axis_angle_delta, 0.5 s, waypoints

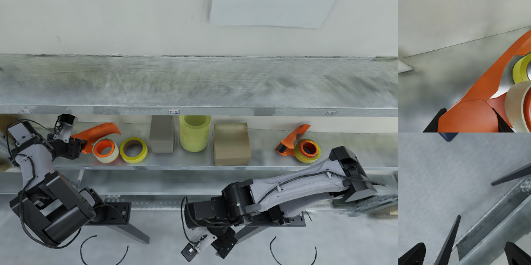R -92 -59 125, -29 24 -93, 70 71 -3, 91. L 233 402 118, 65 -17 -74, -27 -96 -3, 47. Camera -165 -22 869, 51 -2 -86, 0 -100 2

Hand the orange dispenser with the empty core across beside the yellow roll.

right gripper: 9.2
left position: 2.2 3.5 -1.7; rotation: -0.13 0.03 0.99 12.2; gripper: 0.2
